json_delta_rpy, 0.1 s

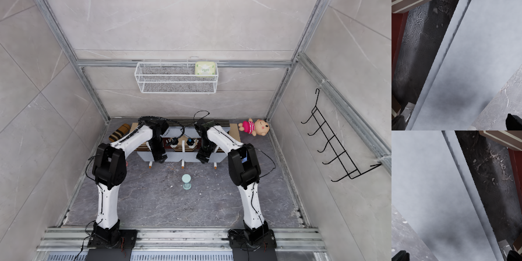R 393 -120 69, 6 -2 -100, 91 -42 6, 89. L 397 147 71, 6 1 -100, -92 -40 -6, 89. Camera -125 -53 888, 65 -1 -76, 0 -100 0

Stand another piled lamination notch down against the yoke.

{"right": {"position": {"x": 0.5, "y": 0.2, "z": -3.1}, "rotation": {"roll": 0.1, "pitch": 0.4, "yaw": 0.0}, "grip": 1.00}, "left": {"position": {"x": 0.7, "y": -0.3, "z": -3.3}, "rotation": {"roll": -0.1, "pitch": 0.4, "yaw": 0.0}}}
